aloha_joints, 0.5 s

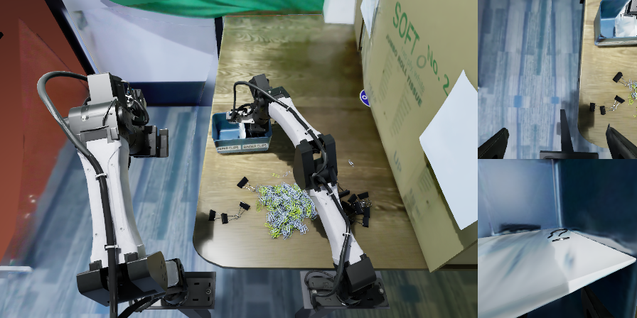R joints 22 154 147 -59 -3 -70, 563 5 59, 37 22 -90, 92 0 38, 47. L joints 13 76 99 -85 5 11, 267 280 321, 48 3 -88, 3 -100 -2, 92. Camera -149 42 866, 57 2 -82, 0 -100 -2
[0.235, 1.328, 1.724, -1.486, 0.094, 0.192, 1.00, 0.381, 2.680, 2.568, -1.022, -0.060, -1.218, 0.51]

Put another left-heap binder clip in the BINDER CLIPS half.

[0.235, 1.328, 1.724, -1.486, 0.094, 0.192, 1.00, 0.397, 2.472, 2.474, -0.995, -0.059, -1.165, 0.50]
